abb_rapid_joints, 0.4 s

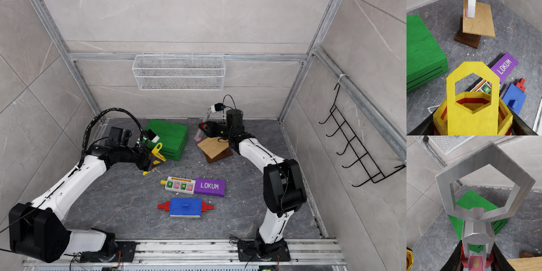R joints 17 101 74 4 -33 20, 470 -67 235, 58 74 -33, 55 -66 -52, 26. L joints -14 77 63 -40 35 21, 309 129 207, 34 -68 -65, -77 -59 23, 67. Camera -138 -54 877, 65 -1 -76, -1 -100 1
T_ROB_R: MoveAbsJ [17.5,101.4,74.1,4.2,-32.9,20.1], vmax, fine, tool0;
T_ROB_R: g_MoveTo 26.5;
T_ROB_L: MoveAbsJ [-13.6,76.9,62.7,-39.8,35.3,21.2], vmax, fine, tool0;
T_ROB_L: g_MoveTo 67.2;

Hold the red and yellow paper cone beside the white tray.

T_ROB_R: MoveAbsJ [22.2,99.1,69.8,14.9,-35.9,45.2], vmax, fine, tool0;
T_ROB_R: g_MoveTo 20.4;
T_ROB_L: MoveAbsJ [-14.6,78.9,66.8,-49.0,31.8,22.6], vmax, fine, tool0;
T_ROB_L: g_MoveTo 60.3;
